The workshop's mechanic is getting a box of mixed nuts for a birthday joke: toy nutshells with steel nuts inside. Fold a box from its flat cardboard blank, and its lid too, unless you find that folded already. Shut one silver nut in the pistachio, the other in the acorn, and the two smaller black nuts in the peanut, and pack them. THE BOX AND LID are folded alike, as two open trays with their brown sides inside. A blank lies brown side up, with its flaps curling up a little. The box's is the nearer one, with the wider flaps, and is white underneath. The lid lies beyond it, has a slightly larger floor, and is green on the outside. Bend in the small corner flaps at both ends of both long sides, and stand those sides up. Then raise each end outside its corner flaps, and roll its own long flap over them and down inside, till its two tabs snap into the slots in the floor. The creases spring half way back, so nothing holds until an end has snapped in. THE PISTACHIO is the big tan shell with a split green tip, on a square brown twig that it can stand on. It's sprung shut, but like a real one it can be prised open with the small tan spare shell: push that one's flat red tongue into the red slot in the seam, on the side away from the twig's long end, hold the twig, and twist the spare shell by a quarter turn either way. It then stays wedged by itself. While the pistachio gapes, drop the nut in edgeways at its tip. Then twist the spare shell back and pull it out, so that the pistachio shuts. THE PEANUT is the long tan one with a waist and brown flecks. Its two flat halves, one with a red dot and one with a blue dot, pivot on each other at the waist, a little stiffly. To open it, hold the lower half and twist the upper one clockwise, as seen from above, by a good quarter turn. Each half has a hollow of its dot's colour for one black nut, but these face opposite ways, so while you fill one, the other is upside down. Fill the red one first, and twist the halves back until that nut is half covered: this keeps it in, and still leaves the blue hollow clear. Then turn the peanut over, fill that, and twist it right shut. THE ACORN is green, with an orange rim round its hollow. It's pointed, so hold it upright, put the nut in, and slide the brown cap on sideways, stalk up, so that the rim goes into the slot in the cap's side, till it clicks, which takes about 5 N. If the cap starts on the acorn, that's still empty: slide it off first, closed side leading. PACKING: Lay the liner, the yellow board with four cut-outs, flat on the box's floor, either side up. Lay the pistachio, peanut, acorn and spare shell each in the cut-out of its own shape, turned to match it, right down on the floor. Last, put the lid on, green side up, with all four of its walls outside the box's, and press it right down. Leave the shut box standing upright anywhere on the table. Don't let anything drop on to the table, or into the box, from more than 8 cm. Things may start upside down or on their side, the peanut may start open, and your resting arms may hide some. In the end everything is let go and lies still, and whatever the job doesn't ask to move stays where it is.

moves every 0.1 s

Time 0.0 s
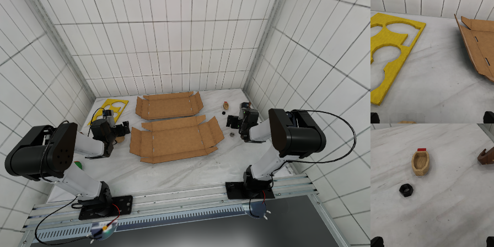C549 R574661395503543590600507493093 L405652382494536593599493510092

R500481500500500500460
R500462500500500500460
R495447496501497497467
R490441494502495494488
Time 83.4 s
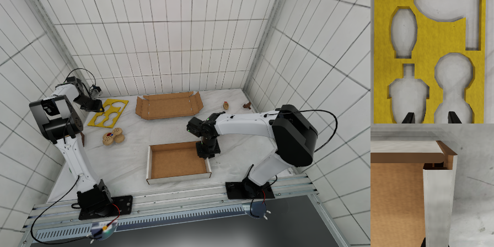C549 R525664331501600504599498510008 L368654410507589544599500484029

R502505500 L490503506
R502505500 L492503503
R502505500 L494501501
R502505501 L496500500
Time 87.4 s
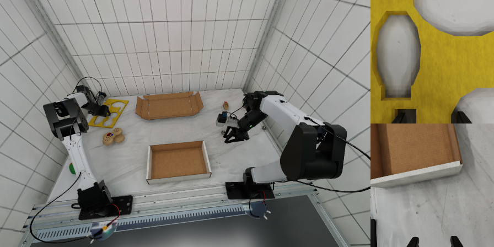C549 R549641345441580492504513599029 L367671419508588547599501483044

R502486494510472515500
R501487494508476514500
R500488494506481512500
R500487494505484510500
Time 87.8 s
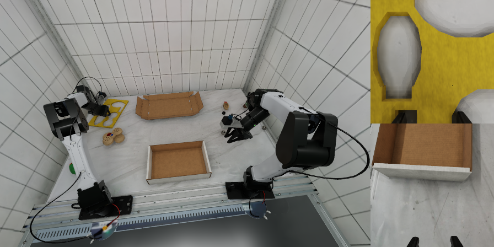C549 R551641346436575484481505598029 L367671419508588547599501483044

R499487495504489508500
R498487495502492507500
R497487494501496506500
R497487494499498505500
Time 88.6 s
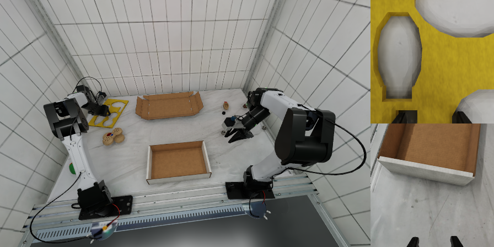C549 R551641346436574481472500596029 L366671419507588547599501483044

R497488495498501504500
R497488495498501504500
R497488495498501504500
R497488495498501504500
R497490495498501504500
R498492496498501503500
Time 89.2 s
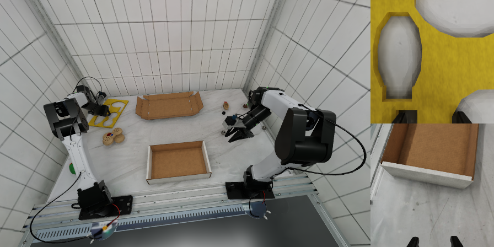C549 R551639346433572480472501596029 L366671419507588547599501483044

R498495497
R499497498
R499498499
R500498499
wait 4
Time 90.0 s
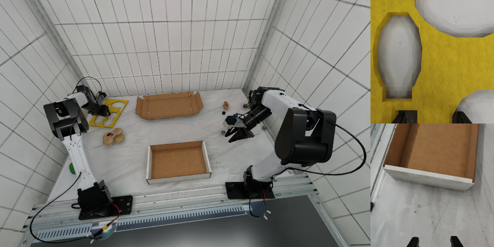C549 R550638345432571480473501596029 L366671419507588547599501483044

L501500499500500500492
L501500499500500500492
L501500499500500500484
L500501499500500500484
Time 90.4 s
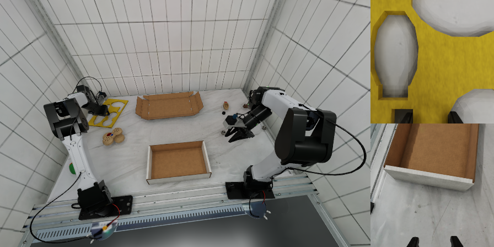C549 R550638345432571480473502596029 L366671419507588547599501483031

L500500499500500499484
L500501499500500499484
L500500499500500499492
L501500499500500499492
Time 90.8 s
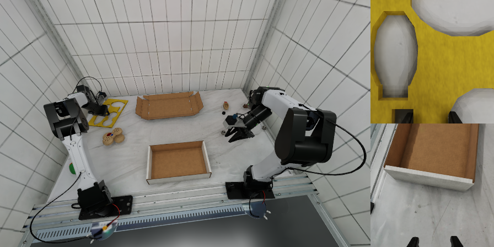C549 R550638345432571480473502596029 L366671419507588547599501483030

L501500499500500499492
L500500499
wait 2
L501488499
L501476499
L509464499500502500490
L516455500501503500490
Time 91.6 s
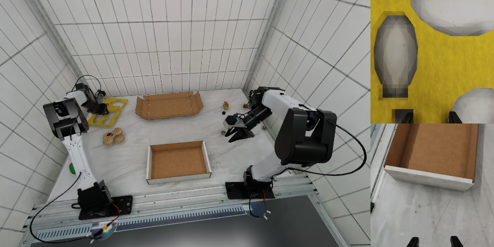C549 R550638345432571480473501596029 L367668419507588546599501483030

L536451500501508500490
L554443501503512501490
L544444502505510501490
L540442501507509502490
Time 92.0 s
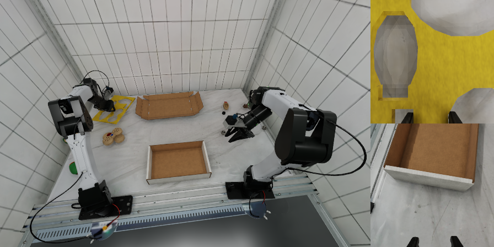C549 R550638345432571480473501596029 L381661421512589544597500474030

L535449497506509502490
L536456493505509501490
L528464493504507501490
L534464492504509501490
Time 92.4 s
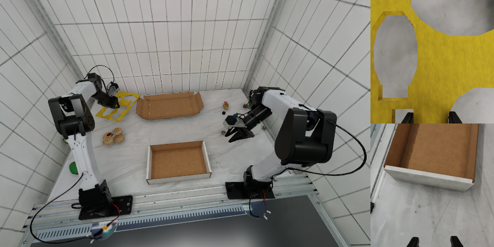C549 R550638345432571480473501596029 L390655420514589544595501468030

L538462492505510501490
L543460490505511502490
L534461492506509502490
L534461490506510502490
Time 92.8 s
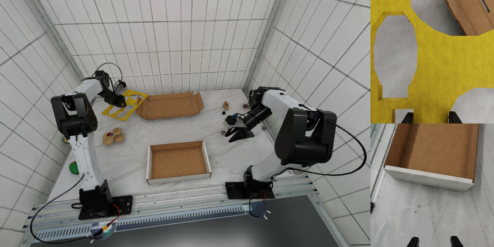C549 R550638345432571480473501596029 L402651419517588543591502460030

L534463488506510501490
L538464485506511501490
L529466488506509501490
L534465487507510501490
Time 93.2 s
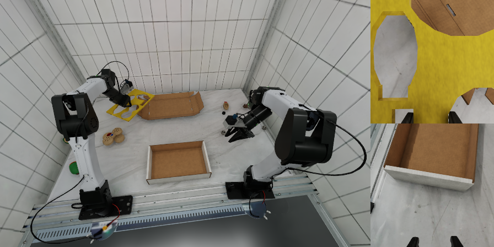C549 R550638345432571480473501596029 L412647416520588542588503452030

L535465486507510501490
L539465482507511501490
L531465488508510501490
L531465486508510501490
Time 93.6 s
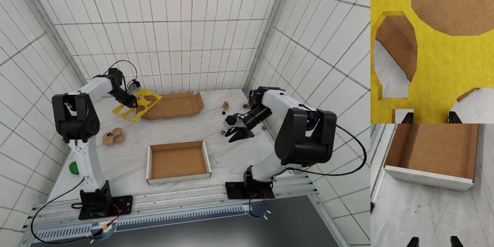C549 R550638345432571480473501596029 L424644412524588541583503444030

L532467484508510500490
L536468479508511500490
L529468485508510500490
L531467484509510500490
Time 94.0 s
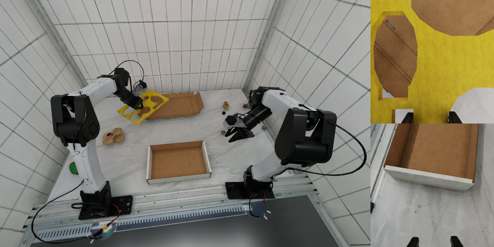C549 R550638345432571480473501596029 L434641407527588539578504437030

L531469482509511500490
L535470475508512500490
L528471481509510499490
L528470480509510499490
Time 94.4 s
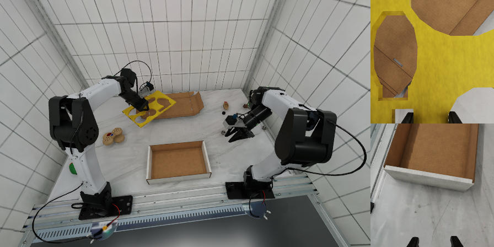C549 R550638345432571480473501596029 L444639400530588538571506430030

L528472478509511499490
L532473473509512499490
L526474479509510499490
L527474477509511498490
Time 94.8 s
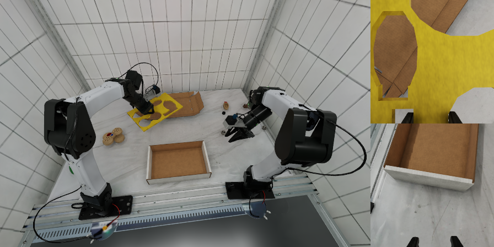C549 R550638345432571480473501596029 L454637393534587536564507423030

L526475476509511498490
L529477469508513498490
L524477476508510498490
L523477474509511498490
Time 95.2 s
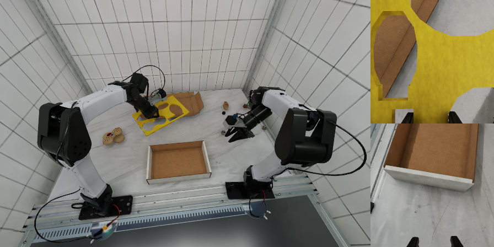C549 R550638345432571480473501596029 L462636385537586534556509418030

L522479472509511497490
L525481465508513498490
L521480474508511497490
L520481473509511497490
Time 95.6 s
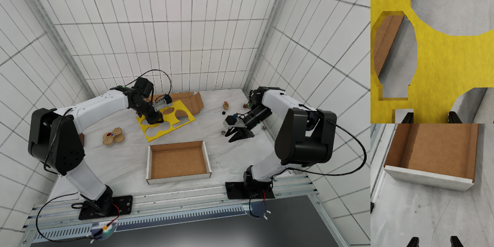C549 R550638345432571480473501596029 L469636375540586532547510412030

L519484470509511497490
L521486462508513497490
L519483472508511496490
L516484473508511496490
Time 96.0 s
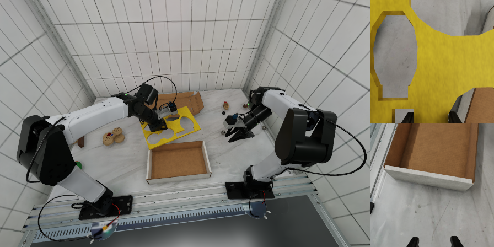C549 R550638345432571480473501596029 L475636365544585529537512408030

L515488470508512496490
L517492461508514496490
L515488469508512496490
L513490471508512495490
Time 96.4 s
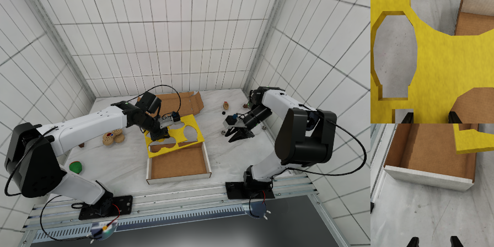C549 R550638345432571480473501596029 L480638354547585525527514405030

L512494471508511495490
L511499466507512495490
L511496471507511495490
L509495481507509494490
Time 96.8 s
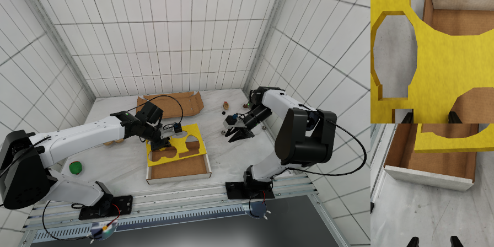C549 R550638345432571480473501596029 L482642344549584522518515403030

L508496486507507494490
L507498487507507494490
L507496488506507494490
L507493492506506494490
